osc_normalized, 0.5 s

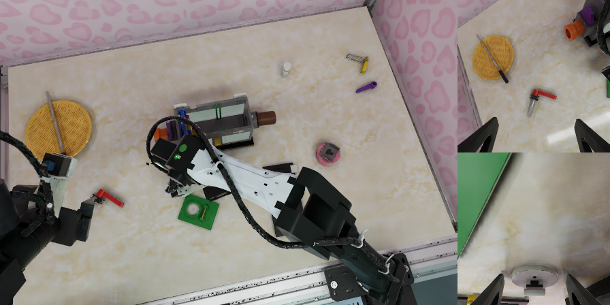R 305 -15 14, 5 -30 -95, 99 15 0, 64. L 286 274 219, 55 -11 -82, -44 -88 -18, 79. Camera 156 3 767, 27 -6 -96, -21 -98 0

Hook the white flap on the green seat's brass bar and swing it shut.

[0.010, -0.005, -0.009, -0.001, -0.004, 0.000, 0.28, 0.000, 0.000, 0.000, 0.000, 0.000, 0.000, -0.67]
